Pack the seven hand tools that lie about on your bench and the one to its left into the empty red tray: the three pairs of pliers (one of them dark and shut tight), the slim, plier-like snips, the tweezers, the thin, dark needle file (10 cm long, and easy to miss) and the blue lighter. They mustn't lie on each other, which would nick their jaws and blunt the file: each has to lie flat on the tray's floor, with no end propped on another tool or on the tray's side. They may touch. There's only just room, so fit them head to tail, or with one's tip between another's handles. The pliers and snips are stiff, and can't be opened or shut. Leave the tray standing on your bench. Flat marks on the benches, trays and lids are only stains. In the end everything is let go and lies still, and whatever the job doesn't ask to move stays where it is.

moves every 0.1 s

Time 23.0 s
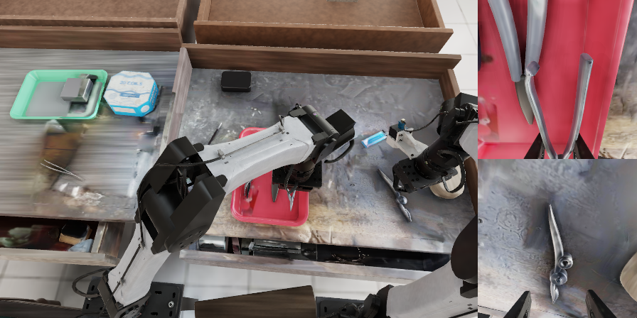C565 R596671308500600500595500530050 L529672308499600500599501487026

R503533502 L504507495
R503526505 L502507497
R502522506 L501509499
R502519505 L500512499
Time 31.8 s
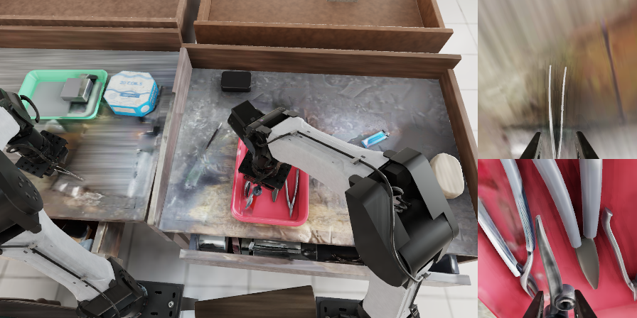C565 R512675313498600502589503455028 L381676325483598507538500593031

R499519498497500498490 L505512495
R499520498497500498490 L505510494
R499520497497500498490 L505509494
R499519498497500498490 L506509494
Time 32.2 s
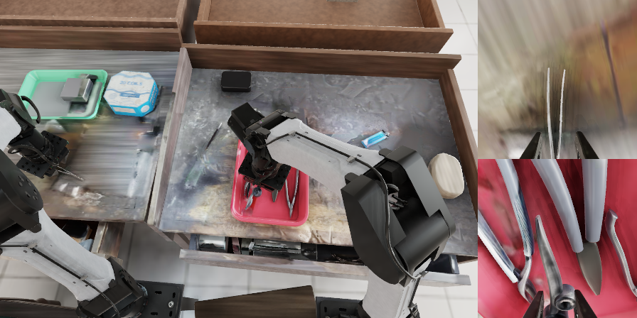C565 R512677313498600502589502455028 L381676326482598508538499593031

R499517498497500498490 L506509494498500498500
R499515498497500498490 L506509493498500497500
R499514497497500498490 L505507494498500498469
R499514497497500498490 L503504497499500498469
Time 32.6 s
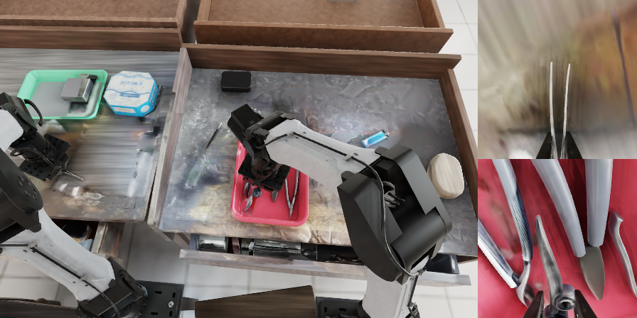C565 R512679313499600501589502455028 L381678324483598506538501593011

R499512497 L502502499500500499488
R499506498 L502501499500500499490
R499501499 L502501499500500499490
L502501499500500499490
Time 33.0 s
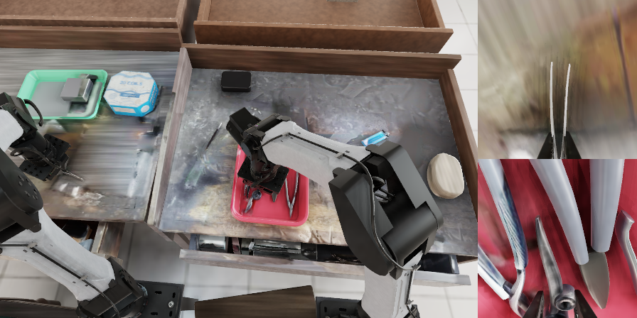C565 R512681312500600500589500455028 L381678324483598506538500593010

L502501499
L502501499
L502501499
L502501499
L502501499
L502501499
L501501499
L501501499
L501501499
L501501499
hold
L501501498
L501501499
R500500500500500500514 L503488499
R500500500500500500506 L505474499499501500490
R499491501502500501500 L525457501500506500490
